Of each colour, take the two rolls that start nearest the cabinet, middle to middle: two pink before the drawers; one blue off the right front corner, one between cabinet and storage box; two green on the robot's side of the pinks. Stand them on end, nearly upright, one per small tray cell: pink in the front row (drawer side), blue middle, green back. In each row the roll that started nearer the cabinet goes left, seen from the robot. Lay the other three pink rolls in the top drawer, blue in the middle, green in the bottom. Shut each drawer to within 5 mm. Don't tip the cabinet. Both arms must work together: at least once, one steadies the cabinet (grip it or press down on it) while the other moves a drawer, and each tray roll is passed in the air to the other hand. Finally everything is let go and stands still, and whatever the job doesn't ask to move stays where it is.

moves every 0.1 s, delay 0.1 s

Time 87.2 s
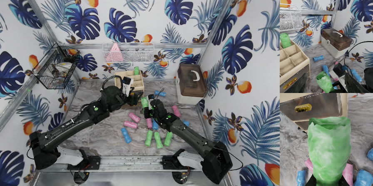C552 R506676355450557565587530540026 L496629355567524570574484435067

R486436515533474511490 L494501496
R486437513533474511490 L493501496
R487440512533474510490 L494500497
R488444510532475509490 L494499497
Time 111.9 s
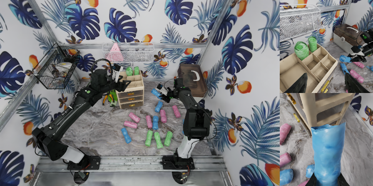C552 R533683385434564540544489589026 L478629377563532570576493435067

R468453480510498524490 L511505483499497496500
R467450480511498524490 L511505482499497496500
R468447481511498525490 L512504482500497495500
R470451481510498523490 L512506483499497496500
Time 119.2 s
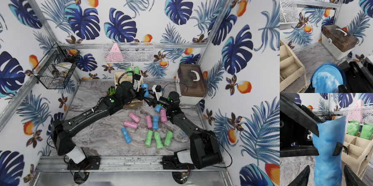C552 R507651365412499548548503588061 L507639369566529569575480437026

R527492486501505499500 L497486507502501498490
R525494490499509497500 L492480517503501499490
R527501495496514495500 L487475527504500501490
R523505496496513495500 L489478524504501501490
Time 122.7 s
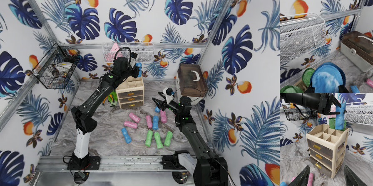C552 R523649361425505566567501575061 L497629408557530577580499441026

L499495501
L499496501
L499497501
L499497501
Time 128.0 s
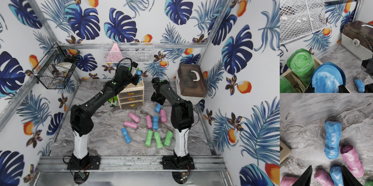C552 R533700378503599511589503454053 L497647408557533575579501439026

R502508496495501498500 L499502499
R502507496495501498500 L499502499
R502508496495501498500 L500502499
R502508496495501498500 L500502499
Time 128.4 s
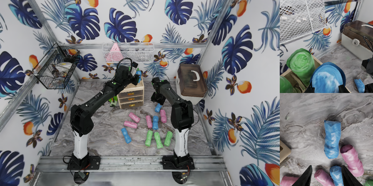C552 R533699378503599511589503454053 L497647408557533575579501439026

R502509496495501498500 L500502499
R502509496495501498500
R502509496496501498500
R502509496496501498500
R502509496496501498500
R502509496496501498500 L499501500
R502509496496501498500 L499502500
R502509496496501498500
R501507496496501498500
R501503497
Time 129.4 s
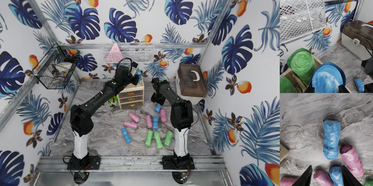C552 R534702378504600507588500453053 L497647408557534575579501439026

hold
R500497500
R499497501
R499497501
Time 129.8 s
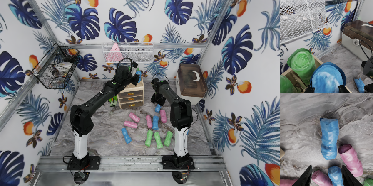C552 R534702377505600506588498453053 L497647408557534575580501439026

R499497501
R499497501
R503501503 L500501500500500501517
R507506505 L500501500500500501517
R510514506501499501500 L500501500500500501515
R511521507 L500496501
R508524505 L501492502503500499500
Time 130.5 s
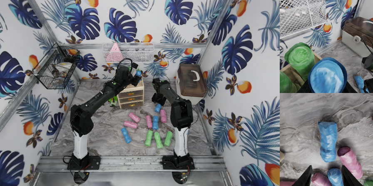C552 R537704378505600507587499451053 L496650407556538574580501439042

R505522504500497500500 L501491503503500498500
R501515503500496501500 L502490503504500498500
R501513502500497501500 L502489503504500498500
R501513501 L502489503504500498500
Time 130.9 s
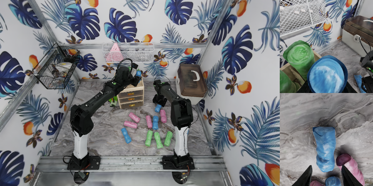C552 R538709380505600507588499452053 L496650407556538574580501439042

R501515500 L502489503504500498500
R500516499 L502489503504500498500
R500516499 L502489503504500498500
R500515499 L501489504504500498500
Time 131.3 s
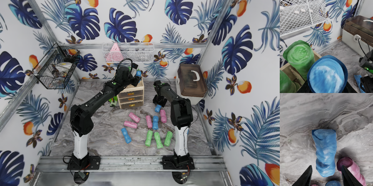C552 R538711380505600507588499452053 L496650407556538574580501439042

R500511499 L501489504504500498500
R500509499 L501489503504500498500
R500507499 L502490502504500498500
R500506498 L502490502503500498500
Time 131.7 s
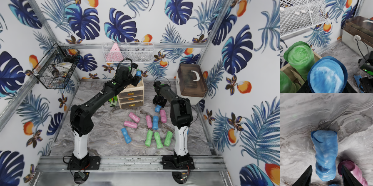C552 R538713380505600508588499452053 L496650407556537574580501439042

R500506497 L502491502503500498500
R500506497 L501492502503500499500
R500506497 L501492502503500499500
R500507497 L501492503503500499500
R500506497 L501492502503500499500
R500505498 L501492502503500498500
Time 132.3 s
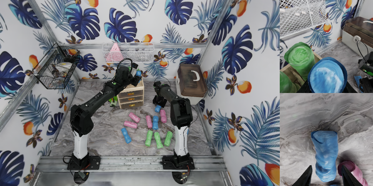C552 R538713380505600507588499452053 L496650407556537574580501439042

R500504498 L501492502503500498500
R500504498 L501492502503500498500
R500504498 L501493502
R499504498 L501494502
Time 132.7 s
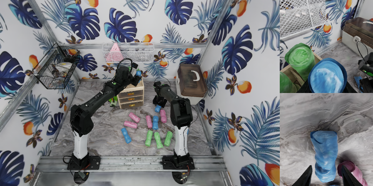C552 R538713380505600507588499452053 L497649408556536574580501439042

R499504498 L501494501
R499504498 L501496501
R499503498 L500496501
R499503498 L500496501
R499503499 L500496501
R499503499 L500496501
R499503499 L500496501
R499502499 L501496501
R499502499 L501496501
R499502499 L501497501
R499502499 L500497501
R499509499 L496493496
R500516500 L493489491
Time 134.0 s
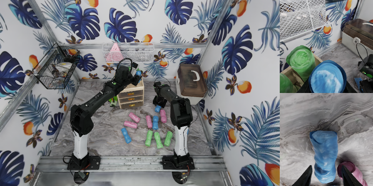C552 R538714380505600507588499453053 L497648408556535575580501439042

R499520500 L486481481
R499519501 L480470473
R498512502 L483472477
R498509503 L483472476
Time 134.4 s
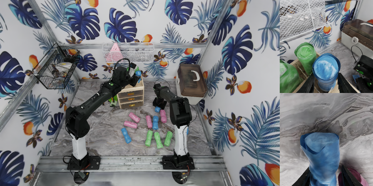C552 R539720379505600505588498453053 L492641401557533575580501439042

R498510503 L483480476
R498510502 L484493471496501500525
R498509501 L486497467496501499525
R499508499500499500460 L492499464496502497513
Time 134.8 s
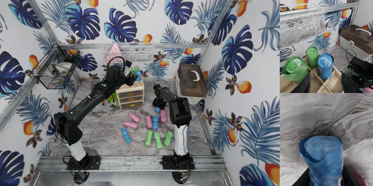C552 R538721380504600506588499453053 L487634393557531576580501440066

R499508499499499500460 L497499463496502496500
R500505497499499499466 L502498462497502495500
R500505496499499499474 L505498462497502494500
R500505496498500499474 L505497464498501493500
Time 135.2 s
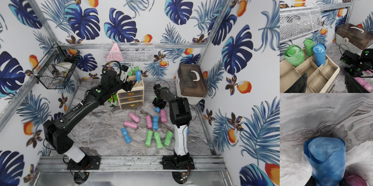C552 R538721381504600508588500453027 L486634381560532573578497437067

R500505496498500499474 L504495466499501493500
R500497496 L505495467499500493500
R500489496 L506495467499500493500
R499474495500499500490 L507496469499500493500
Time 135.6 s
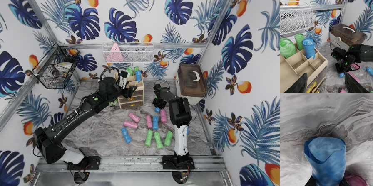C552 R538721381504600507588500453027 L488633368564529571576492435067

R498460495502497500490 L507498471499499493500
R497457499504497501490 L505498480499498494500
R495448502511493503490 L508499480499498494500
R494443504517489505490 L511500479499499494500
